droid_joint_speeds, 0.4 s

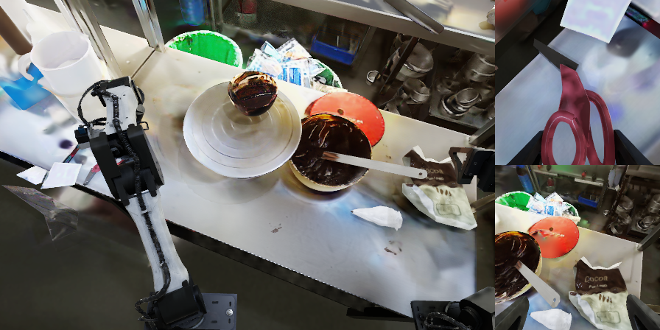R joints 22 54 64 -48 18 13, 278 -251 296, 82 1 -57, 1 -100 0, 94. L joints 22 150 132 -81 -35 -94, 395 575 23, -34 48 -81, 90 43 -12, 62. Camera 3 190 745, 46 0 -89, 2 -100 1

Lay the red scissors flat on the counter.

[0.00, 0.00, 0.00, 0.00, 0.00, 0.00, 0.00, 0.00, 0.00, 0.00, 0.01, 0.00, 0.00, 0.38]
